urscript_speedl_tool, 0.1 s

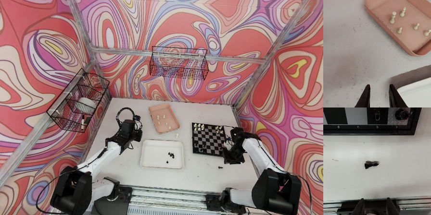R 409 785 257, 0 99 -13, 99 -2 -13, 26. L -130 749 440, 23 69 69, 95 -1 -31, 23. Camera 882, 2 76 65, 100 -3 0

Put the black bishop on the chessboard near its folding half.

speedl(in_tool([0.003, -0.001, 0.024, 0.03, -0.01, 0.08]), a=5) # right
rq_move(180) # right
speedl(in_tool([-0.006, -0.005, 0.002, 0.01, -0.02, 0.04]), a=5) # left
rq_move(191) # left
